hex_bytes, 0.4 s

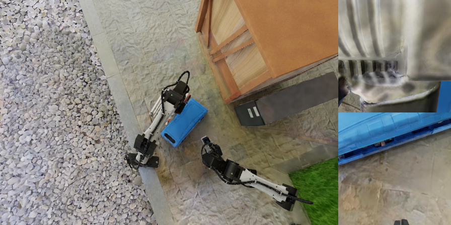R 205 1030 -48, -26 83 50, 88 -1 48, 0. L 36 1023 173, 10 99 -3, 86 -10 -49, 44. Camera 1192, 0 99 14, 100 0 0

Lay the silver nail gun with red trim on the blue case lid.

800800800800800800FFF77FA388647A77F38E7FFF
